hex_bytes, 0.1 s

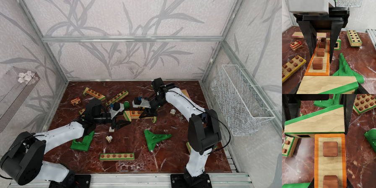R -6 687 430, -71 69 -14, -18 1 98, 31. L -73 672 401, 95 26 18, 19 -2 -98, 63. Camera 876, 0 77 64, 100 1 0

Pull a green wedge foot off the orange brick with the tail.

800800800800800800FFF800800800800800800C53
